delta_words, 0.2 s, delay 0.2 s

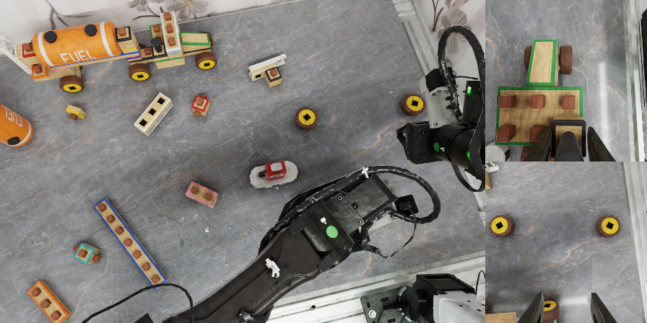R 320 604 223, -7 87 49, 99 0 15, 47. L 204 651 63, 49 87 9, 20 -1 -98, 37. Camera 759, 0 96 27, 100 0 0

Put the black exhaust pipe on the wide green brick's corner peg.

R right 0 tipaway 0 open 1 L left 8 up 31 near 1 tipaway 0 close 1
